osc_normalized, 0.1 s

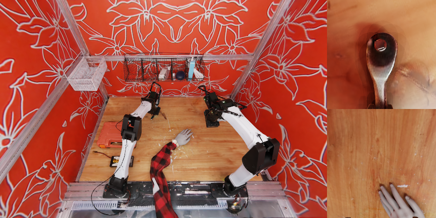R 345 -220 187, 29 -7 -95, -96 -5 -29, 56. L 558 133 14, 37 -12 -92, -35 -94 -2, 11. Camera -126 65 882, 64 0 -77, -1 -100 0

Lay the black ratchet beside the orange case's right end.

[0.000, 0.000, 0.000, 0.000, 0.000, 0.000, -0.21, -0.034, 0.006, 0.093, -0.003, -0.006, 0.001, 1.00]
